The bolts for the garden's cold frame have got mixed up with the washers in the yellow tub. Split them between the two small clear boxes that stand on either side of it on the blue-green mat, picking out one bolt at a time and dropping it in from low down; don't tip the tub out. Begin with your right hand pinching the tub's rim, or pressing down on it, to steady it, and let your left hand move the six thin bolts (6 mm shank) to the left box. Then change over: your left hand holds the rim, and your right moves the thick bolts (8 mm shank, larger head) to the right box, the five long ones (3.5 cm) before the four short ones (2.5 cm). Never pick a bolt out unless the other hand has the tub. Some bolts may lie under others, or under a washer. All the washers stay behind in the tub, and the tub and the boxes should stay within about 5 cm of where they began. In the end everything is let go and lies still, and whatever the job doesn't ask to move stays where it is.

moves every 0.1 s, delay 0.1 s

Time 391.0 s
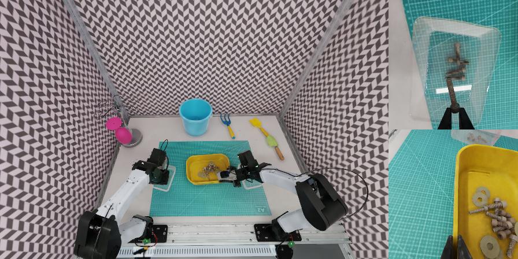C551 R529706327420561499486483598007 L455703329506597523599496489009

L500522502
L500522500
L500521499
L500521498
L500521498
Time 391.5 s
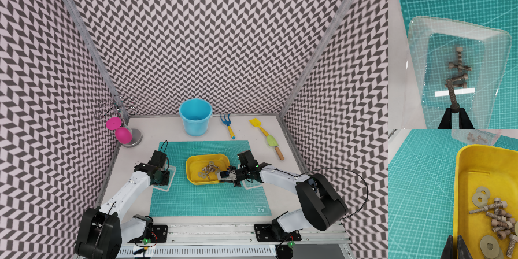C551 R529706327420561499486483598007 L455707330506597525599496490009

L500520498497501501500
L500517497497501501500
L500515497497501501500
L499513496497501501500
L499513495497501501500
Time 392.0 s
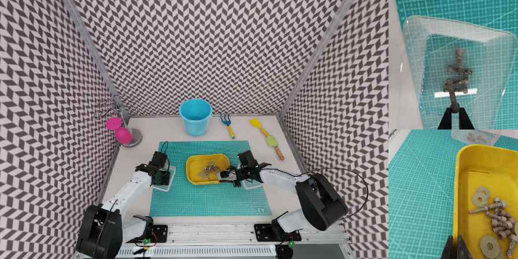C551 R529706327420561499486483598007 L455709331506597525599496491009

L499513495497501501500
L499513494496501501500
L499513495496501501500
L499513495496501501500
L499513495496501501500
L499512495497501501500
L499512495497501501500
L499510495497501501500
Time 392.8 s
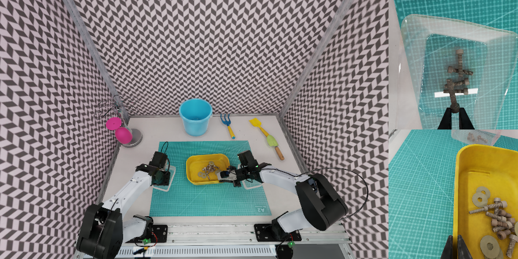C551 R529706327420561499486483598007 L455710330506597525599496491009

L500508496
L500508496
L500508497
L500508497
L500508496
L500508497
L500507497
L500508496
L500507496
L500507496
L500507496498501501514
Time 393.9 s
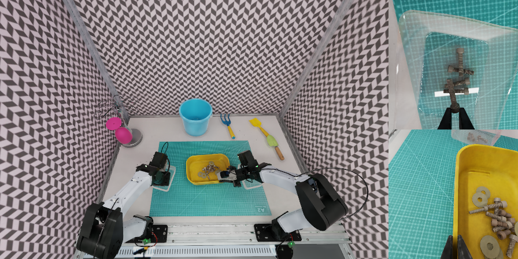C551 R529706327420561499486483598007 L455711330506597524599496491009

L500507496498501501513
L499508496498501501508
L499508496
L499507496
L500507496
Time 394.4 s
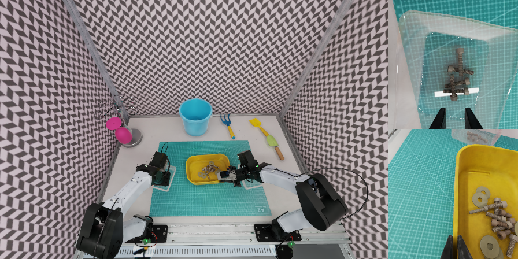C551 R529706327420561499486483598007 L455711330506597524599496491022

L500488496497498501500
L500469496496496501500
L511451498495489501500
L522442499494483501500
L533462494491481501500
L535486489487480502500
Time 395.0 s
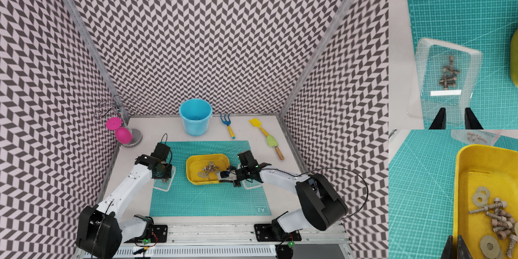C551 R529706327420561499486483598007 L461694334506596526600494499022

L534504487486480503500
L521506489489483503500
L524503495493483502500
L529502498494483502500
L540503500494484502500
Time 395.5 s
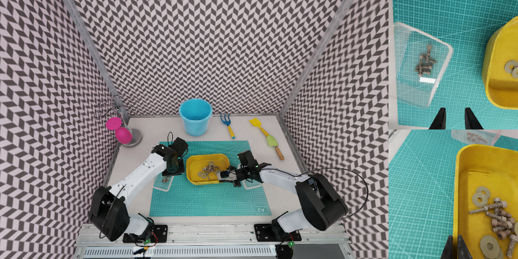C551 R529706327420561499486483598007 L474691333502599516598495518022

L530504499495487502500
L527504498495485502500
L529504497494484502500
L539504499493484502500
L530506497494488502500
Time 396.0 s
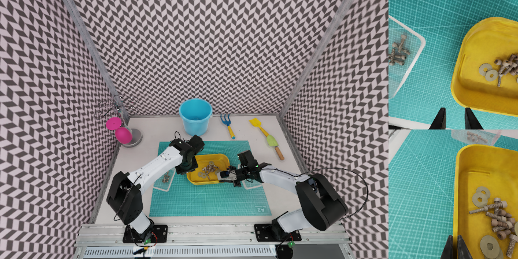C551 R529706327420561499486483598007 L490691336502599513594494534022

L528506495493487502500
L530506493492486501500
L540506495492484501500
L530508493492488501500
L526517491491487502500
